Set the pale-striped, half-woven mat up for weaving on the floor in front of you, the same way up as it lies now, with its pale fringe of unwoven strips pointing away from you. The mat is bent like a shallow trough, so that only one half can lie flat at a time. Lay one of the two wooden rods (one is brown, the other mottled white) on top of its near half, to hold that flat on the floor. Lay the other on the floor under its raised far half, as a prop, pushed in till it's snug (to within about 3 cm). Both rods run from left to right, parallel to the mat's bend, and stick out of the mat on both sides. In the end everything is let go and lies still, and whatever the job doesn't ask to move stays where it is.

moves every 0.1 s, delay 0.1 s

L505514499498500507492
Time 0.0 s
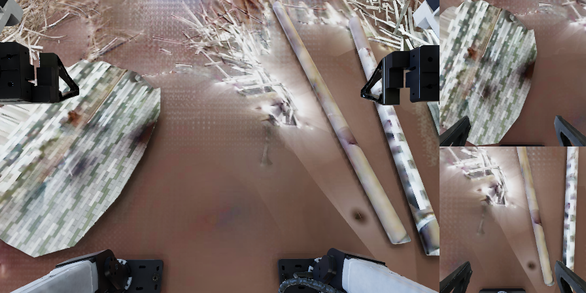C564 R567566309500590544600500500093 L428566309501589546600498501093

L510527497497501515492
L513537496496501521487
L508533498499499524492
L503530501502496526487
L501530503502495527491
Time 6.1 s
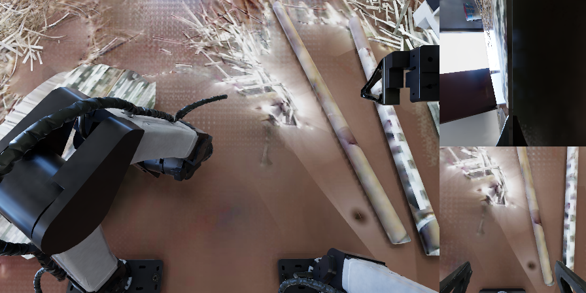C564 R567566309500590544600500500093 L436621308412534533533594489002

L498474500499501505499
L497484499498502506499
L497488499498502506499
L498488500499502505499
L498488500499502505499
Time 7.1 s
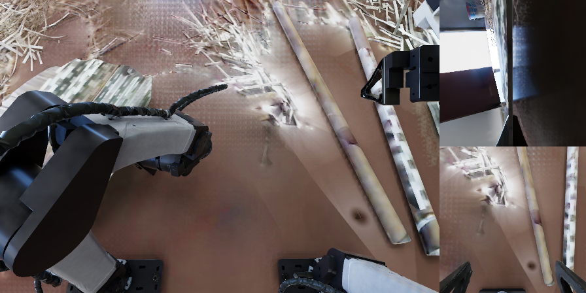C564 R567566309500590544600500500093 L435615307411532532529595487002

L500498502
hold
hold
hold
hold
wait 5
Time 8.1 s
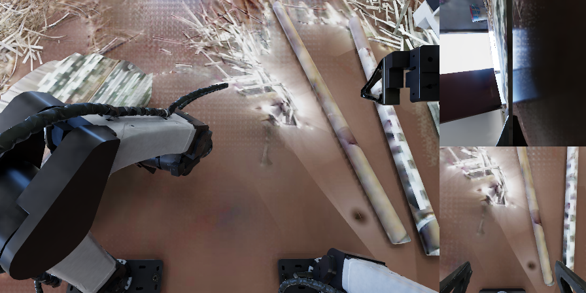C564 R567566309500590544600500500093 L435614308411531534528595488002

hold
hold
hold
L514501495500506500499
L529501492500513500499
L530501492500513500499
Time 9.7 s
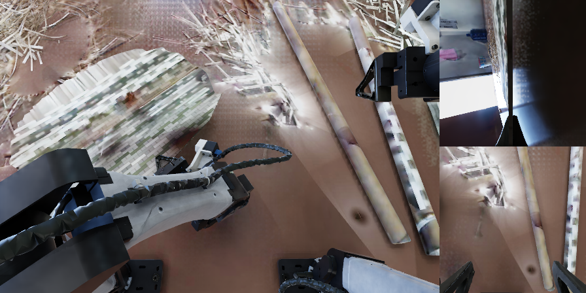C564 R568572314499591541600501501088 L461614300436532570521595477002

R506524531499496499493 L519500496501512501499
R507529534499495499500 L522500495501514501499
R506526528498496500500 L519499497502512501499
R506526527498496500494 L519498498502512501499
R506525529499495500494 L519498498502513501499
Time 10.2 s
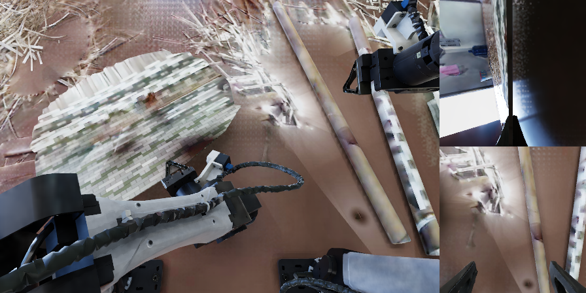C564 R571583326498593537600500505080 L468615297448533579517594472002

R507529533498495500500 L522498497502515500499
R505524528499496500500 L520498499503512500499
R506522529500496500493 L521497500503512500499
R506519532501496500493 L522498500504513500499
R507522536500495500500 L523497499504515500499
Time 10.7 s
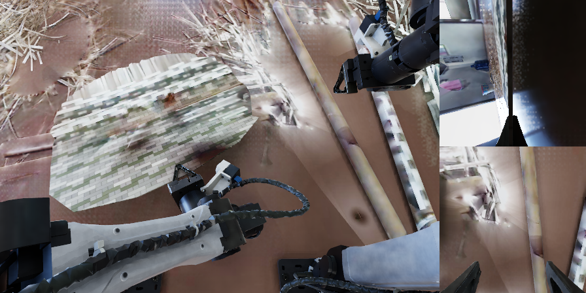C564 R573594335497594533600500508072 L473615295459534585512594468002

R506520530500496500500 L521496500504512499499
R506522528499496500495 L523494501505512498499
R506521529499496500495 L524495501505513498499
R507524535499495500500 L525495500505515498499
R506522528499496500500 L524494501505512497499
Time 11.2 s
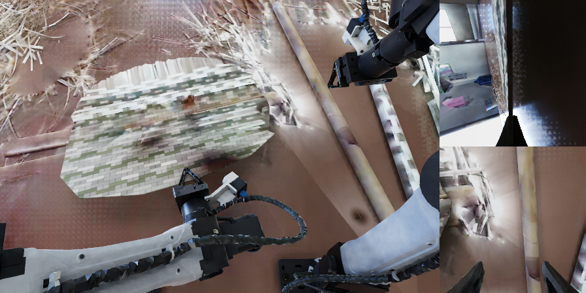C564 R576604348496595530599500512066 L479616293475534591504594466002

R505524526498496500500 L526493502505511496499
R506524527498496500500 L527493502504511495499
R507527533498495500500 L526493501504512495499
R505525525497496501500 L524492502504510494499
R504527522496496501500 L525497502503510493499
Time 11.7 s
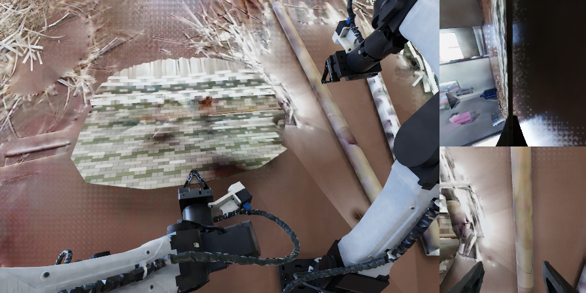C564 R579614360496596528599499516066 L483616292488533594496594467002

R504524520496496501500 L525501502502509492499
R504522521496496501500 L525503501502509491499
R503523516495496501500 L526502501501509490499
R502522509494496501500 L526501501501508489499
R500516501495497501500 L524505501500506489499
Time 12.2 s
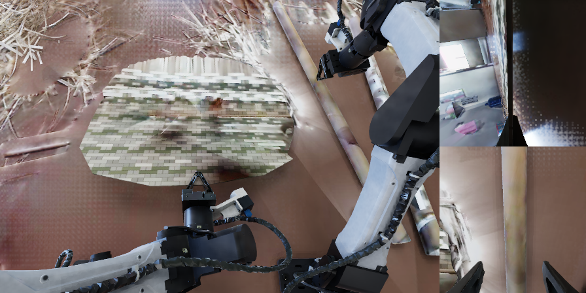C564 R581621370496596527598499519066 L485618292494531595491595469002

R498510496496498502500 L521507501500505489499
R498506494496498502500 L519509501500504490499
R498506494496499501500 L517509501500503490499
R498505495497499501500 L517509500499503491499
R498506495497499501500 L516510500499503492499
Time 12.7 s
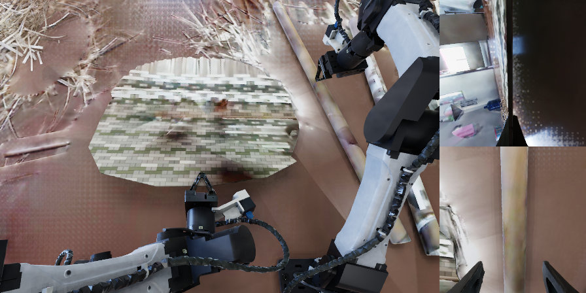C564 R581623371495597526598499520066 L487621292497530595493595470002

R499506496497499501500 L514511500499503493499
R499506497 L513509500499503493499
R499505498 L512507500499503494499
L512505499499503495499
R500498500 L512504499499503495499
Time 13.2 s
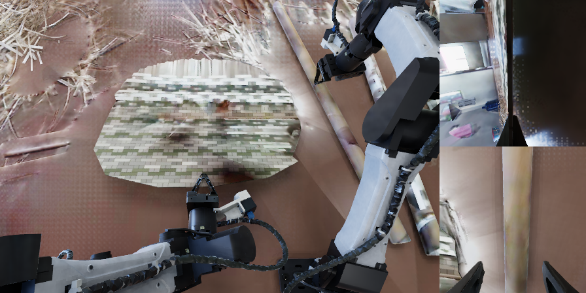C564 R581625369495597523598500521066 L488622292498530595496595470002

R500497501 L512503499498503495499
R500498501 L512503499498503496499
R500497501 L511503500498503496499
R500497501 L510502500498503496499
R500498501 L509501500499503496499
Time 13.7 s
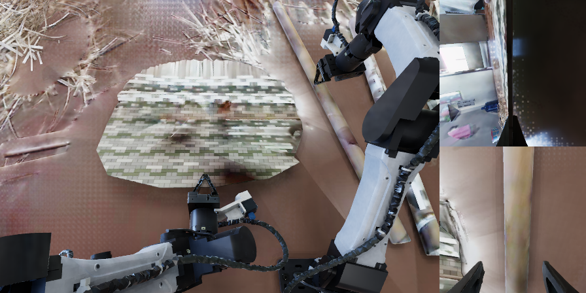C564 R580625369494597522598501521066 L489623292499530595497595470002

R500498501 L506500500499502498499
R500498501 L503499500
R500498501
R500498501 L500498501
R500498501
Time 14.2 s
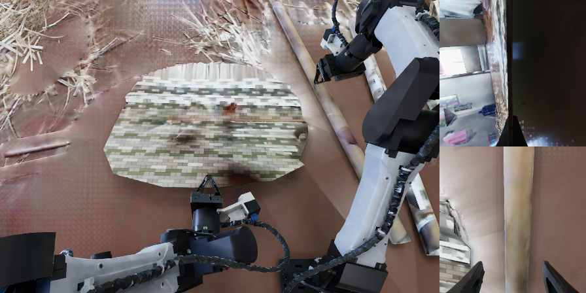C564 R580625369494597523598501521066 L491624292502532595498595468002

R500498501
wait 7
R502514501
R505528501
R505534500
R504537499
R504537502
R502530502 L500503499499499499514
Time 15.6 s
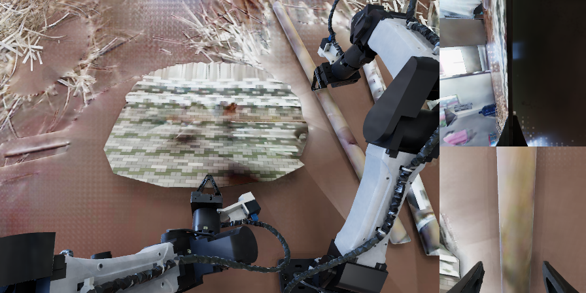C564 R581633369494597523598501520066 L491624292502532595497595469002

R502521501 L500508499497499499509
R502514501 L499514498495500499514
R501514498 L498521496492501499506
R500514495 L498529493486501500529
R500515494497500501500 L499536491481502500525
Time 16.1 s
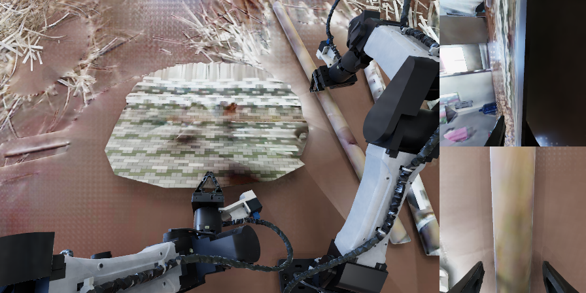C564 R582636371495596526598499520066 L491623292501531595499595469029

R500514494497500501460 L499533492482502500513
R500511496498500501460 L497529493486501501500
R500507498498500501460 L496525494489501501500
R499505498499499500463 L496522495491501501500
R499505498499499500463 L497520495491501500500
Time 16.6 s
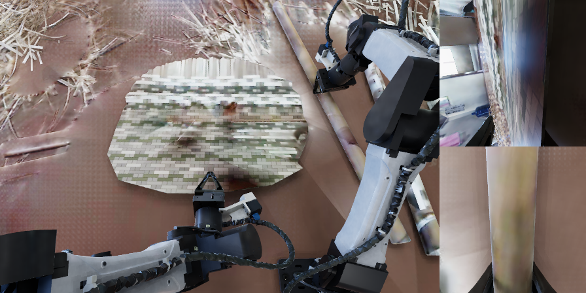C564 R582638370495597524598500520038 L492627291501539592499592461042

R499505498499499500463 L497519495492501500500
R499494498 L497514482493501501500
R499483498 L497506469495501501500
R499483498 L498502472497501501500
R500476500 L496493474
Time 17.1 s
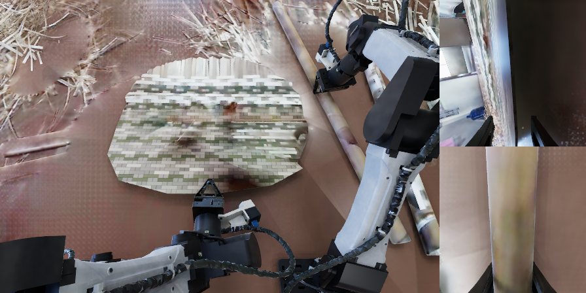C564 R582638370494597524598501520038 L492631286503545589497589455042

R500470499 L490489478500497500500
R499466499 L491485478501497500500
R499463500 L492484480
R500464501 L489487488503497501500
R500463502503500499490 L489490494503498502500
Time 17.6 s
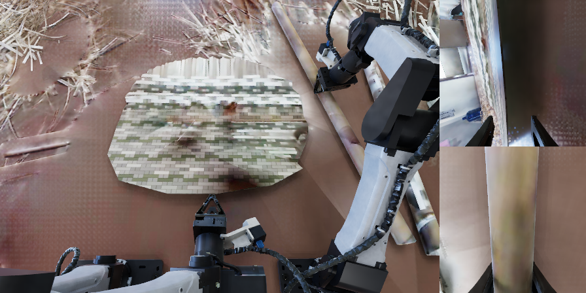C564 R582636369493598521598503521038 L493628276503548588500588452042

R501462504504500498490 L491493499503499502500
R501461505504500498490 L494494500503499502500
R501460505505500498490 L497494500503500501500
R501459506505500498490 L498494500503501501500
R501459506506500498490 L499495500
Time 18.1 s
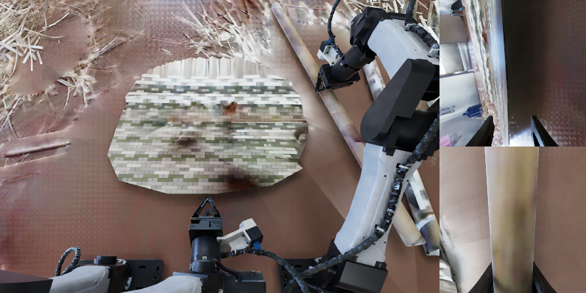C564 R581633368492598518598504521038 L490627276501546589500589454042

R502458507506500498490 L500496500
R501462506506500498490 L500498500
R502464507507501498490
R502466508507501498490
R502466508508501497490
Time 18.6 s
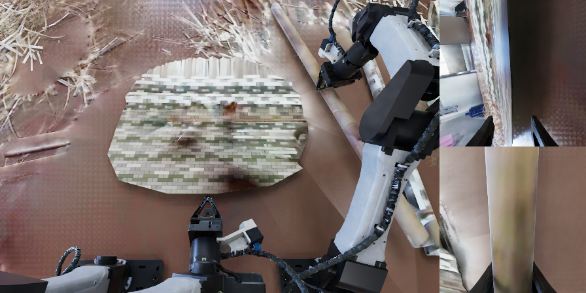C564 R581631367492598517598505521038 L491626276501545589500589455042

R502466509508501497490
R502466508508501498490
R502467508507501498490
R502468508507501498490
R502471508507501498490
R501479505506500498490
R501486503504500498490
R500494502
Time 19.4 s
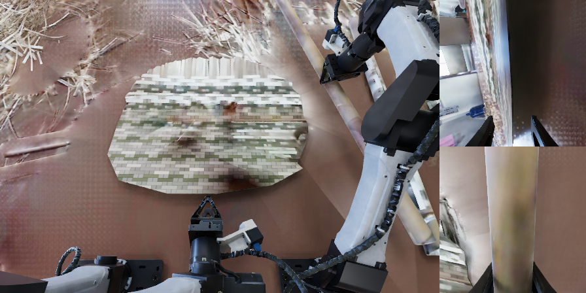C564 R582623369494597523598501521038 L491626276501545589499589455042

R500503501
R500509500
R500509499
R500508499
R500506500
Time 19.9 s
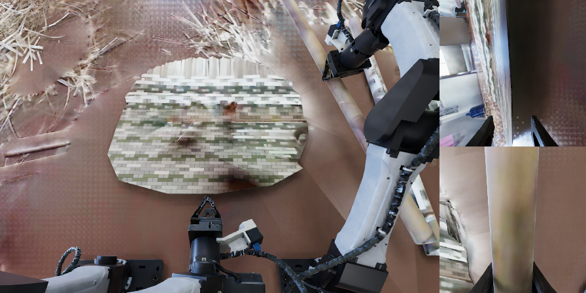C564 R582622369495597524598500521038 L491626276502545589499589455042

R500505500
R500503500
R500503501
R499503500 L490490506496493497500
R499503500 L481480511492487493500
R500503500 L473472516488482490500
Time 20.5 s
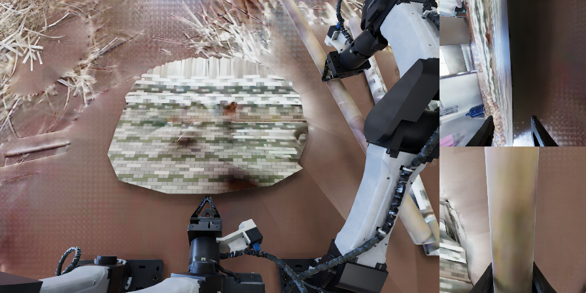C564 R582623369495597524598500521038 L489624277500547589503588453042

R500503500 L471470517486479489500
R487498492499496501490 L472477513487481491500
R475493485499491501490 L474483509487484493500
R464487478499487501490 L476486506488486494500
R467476485502487500490 L485490504490490496500
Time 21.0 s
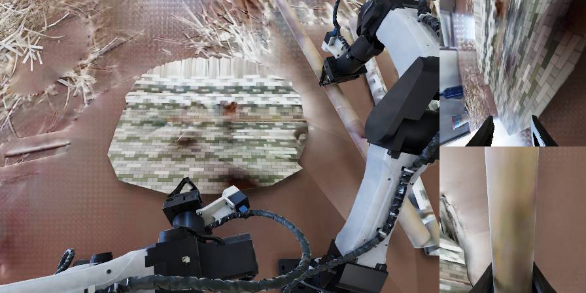C564 R579628364493598517597503523038 L478613284487558580527580446042

R464467490506484500490 L487489504491490494500
R464466491508483500490 L485489504491490493500
R461471483506482501490 L481485506491488491500
R469479485504486501490 L488487504493491492500
R466484485503485502490 L489488504492492493500
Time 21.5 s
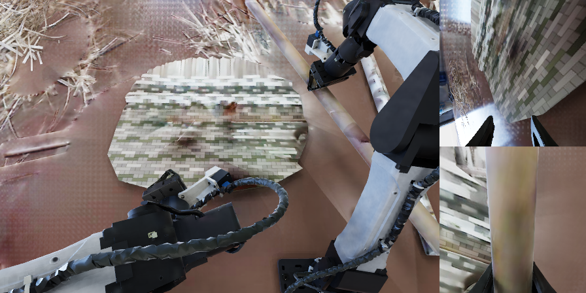C564 R567621359491598519593501538038 L472609286482565574540573445042

R463487484503484502490 L487489504491491492500
R458488480503482502490 L483485506491489490500
R465487484503485502490 L489487503493493492500
R464485485504484502490 L490488502493494492500
R463486485504484502490 L488489502492493491500
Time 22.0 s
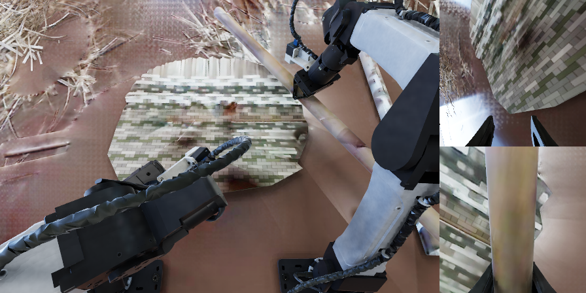C564 R554620352488598516585502553038 L465604288479572566554565446042

R460488479503482502490 L483485504493490489500
R467488483502485502490 L490487503495493491500
R465489482502484502490 L491488501495494490500
R464490481503484503490 L489488502494493490500
R460491475502483502490 L484484503494490487500
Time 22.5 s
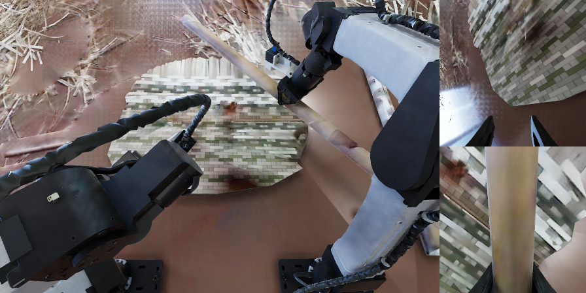C564 R542619346485598515574501567038 L457600289479578558568555451042

R467490480501486502490 L491486503495494489500
R464490482502485503490 L492487501495495489500
R464491481502484503490 L490487500495494489500
R460492475501483503490 L485483502496492487500
R468491479500486502490 L492485502498495489500
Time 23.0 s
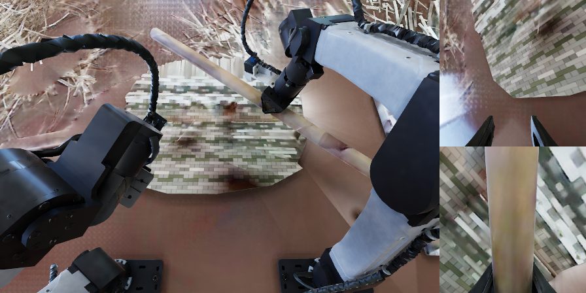C564 R529619338483598513562501578038 L450595290480583551581544460042

R466491479501485503490 L493486501498496488500
R465492478500484503490 L492487500497495487500
R461493473500483502490 L486483502498492485500
R468493478500486502490 L493485502499495488500
R467493476500485502490 L495486501500496488500
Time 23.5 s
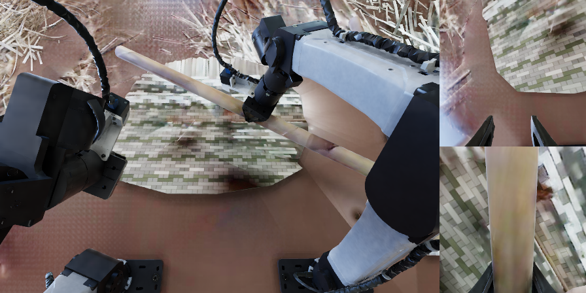C564 R515618331480598510547500588038 L442591290484587547590532472042

R467493476500485502490 L494487500500496487500
R463493473500483502490 L488484501500492485500
R471493478500486502490 L493486502501495488500
R469494476499485502490 L496487502502497488500
R468494476499485502490 L494488501502496487500
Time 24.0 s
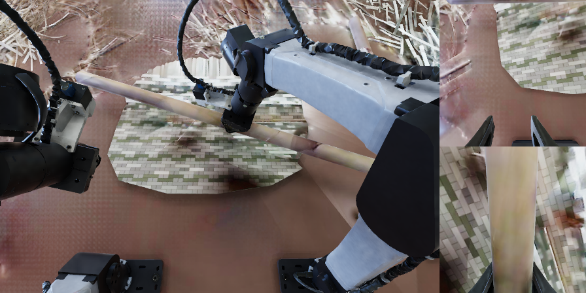C564 R502618324479597507531500595038 L437588289489589544596521481042

R463494473499484502490 L488486501502492485500
R471494477499486502490 L494486503503496488500
R469494477499485502490 L496487503503497488500
R468495478499485502490 L494487502504496487500
R462495476499484502490 L488485502504492486500
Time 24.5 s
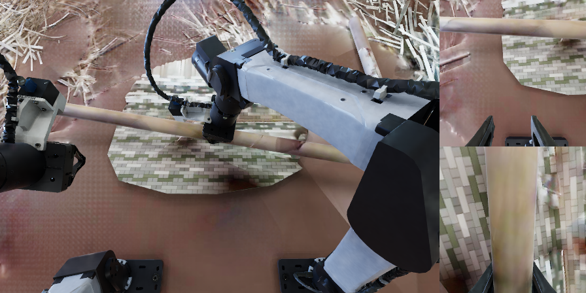C564 R492618316477597504517500598038 L431586287493589544599510494042

R469496481498487501490 L494487504504496489500
R475512484498488501490 L502491506503501492500
R482529487497490500490 L507493507503504494500
R489532490496493499490 L506492507503504496500
R494538492496495499490 L504492507504503497500
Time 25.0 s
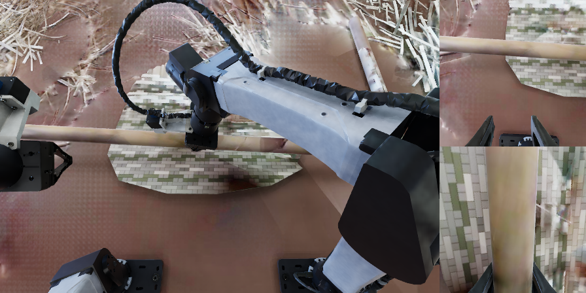C564 R482620311475597503504498600038 L428584286498590544600502501042

R495536493496496499490 L503492507504502497500
R495534495497496500490 L502493506503501498500
R495526496497497500490 L501495505
R495523496498497501490 L500498503
R496521495498497501490
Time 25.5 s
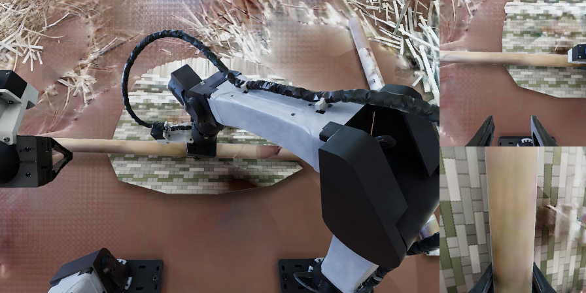C564 R481629311476597501503499600038 L429582288501589546600499499042

R496521494497497500490
R497518494497497500490
R497518493497497500490
R498518493497497500490
R498519493496497499490
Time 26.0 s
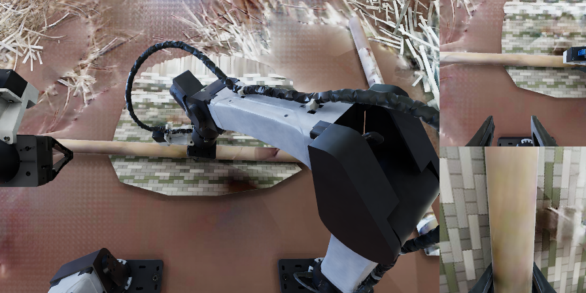C564 R481633311475597503504498600038 L429582288501588547600499499042

R497520493496497499490
R498520493496497499490
R498517492497497500490
R498513492497497500490
R498511492496497500490
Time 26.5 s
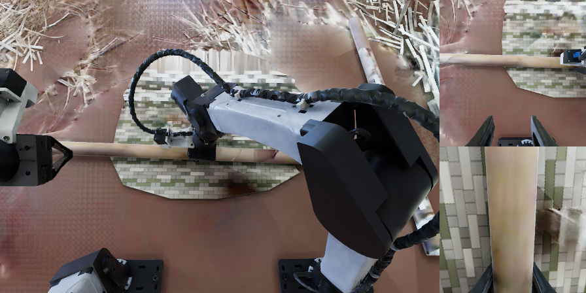C564 R481636311475597502504498600038 L429582288501588547600499499042

R498509493496497499490
R498509492496497499490
R498509493496497499490
R498507493497497500490
R498504494497497500490
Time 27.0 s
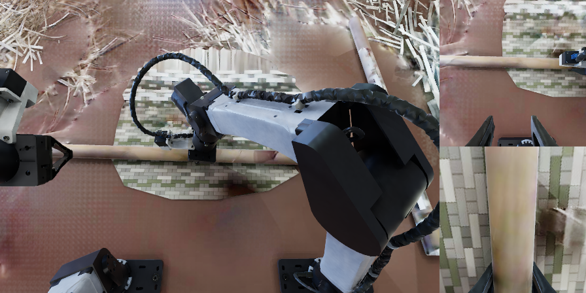C564 R481637311476597501503499600038 L429582288501588547600499499042

R498504495498497500490
R498504495498498500490
R498504495498498500490
R499503496
R499503496
R499503497
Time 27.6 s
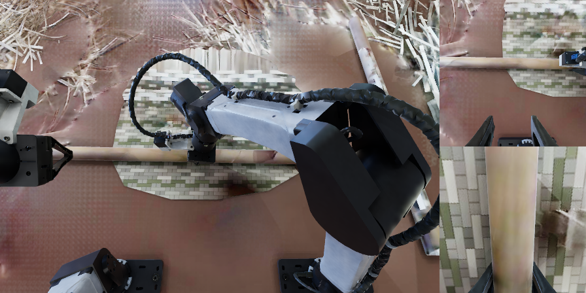C564 R481637310476597500502500600038 L428582288501588547600499499042

R500503497
R500503497499499500525
R500503498499499500525
R500503498499500500523
R506502501500502498500
R509500505501504497500
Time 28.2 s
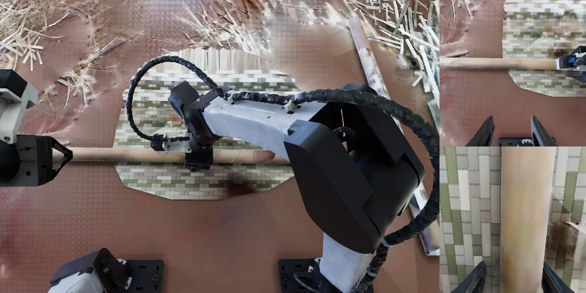C564 R478638308473596497497503600061 L428582288501588547600499499042

R509500505501504497500
R508500504501503497500
R508493503502503497511
R509485503501503498511
R511462503501502499506
R513439503
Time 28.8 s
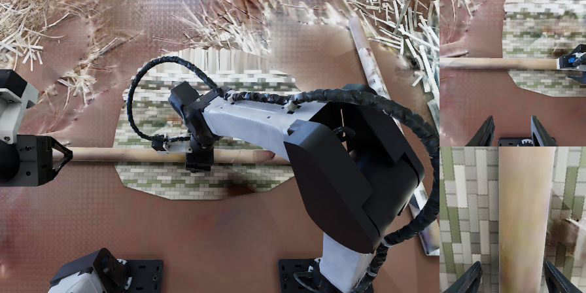C564 R480638308476597496498504600071 L428582288501588547600499499042

R524427501503506501500
R536428495503509501500
R549455486501512499500
R553481481499515498500
R553500479497516497500
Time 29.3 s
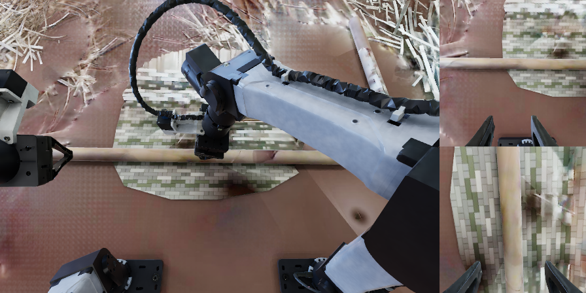C564 R489616309472596504507498600071 L428582288501588547600499499042

R536502486498512498500
R532496492501513500500
R534494493503514501500
R542495490503516501500
R532494494503512501500
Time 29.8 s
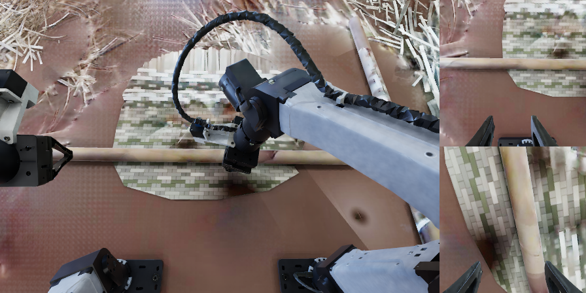C564 R508618301476597504526502597071 L428582288501588547600499499042

R531495494503512501500
R533498492502513501500
R542500488502515501500
R531497492503512501500
R530496492503511501500
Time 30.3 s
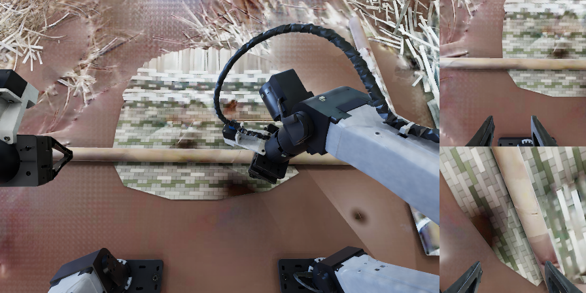C564 R522618298476597510542501591071 L428582288501588547600499499042

R533498491502512500500
R542500487501515500500
R531499490501511500500
R530499489501509500495
R533501487501509500495
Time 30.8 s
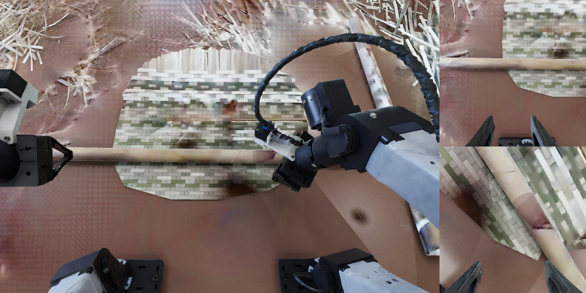C564 R535618295478596515557500582070 L428582288501588547600499499042

R541502484501512500500
R529500487501508501500
R527499487501507501500
R529501486500507502500
R537502482500510502500
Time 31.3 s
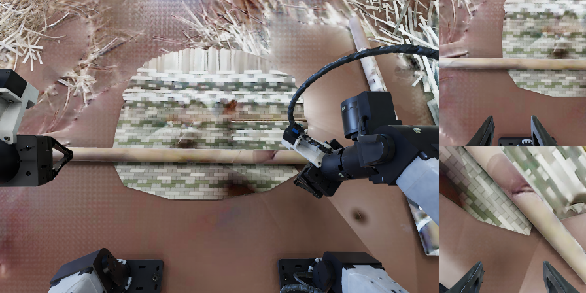C564 R550619292482596520571498571067 L428582288501588547600499499042

R526501485500506502500
R523500485501505502500
R526501486501505502500
R534502483501509502500
R524501487501505502500
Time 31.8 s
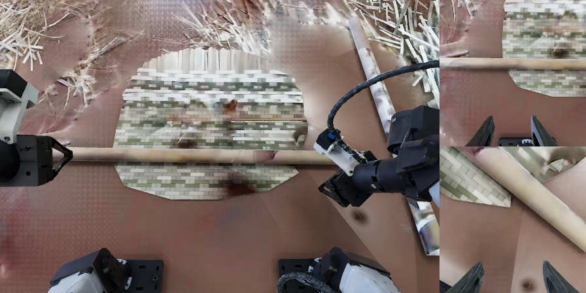C564 R564620287486596523581498559067 L428582288501588547600499499042

R522501487501504502500
R525502487501505502500
R533503485501509503500
R523502489501506502500
R523500492502505502500
